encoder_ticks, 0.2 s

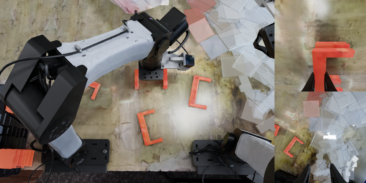R joints -20 75 72 -74 -13 -44, 253 -268 200, 29 14 -95, 43 -90 0, 37. L joints -44 104 68 -52 -2 46, 238 -2 45, 5 0 -100, -100 0 -5, 18. Camera -1 -2 708, 25 6 -97, 1 -100 -6
1822,2901,2872,1205,1897,1552,37,1546,3232,2822,1454,2026,2568,18

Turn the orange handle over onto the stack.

1822,2901,2872,1205,1897,1552,38,1546,3233,2807,1469,2030,2562,0
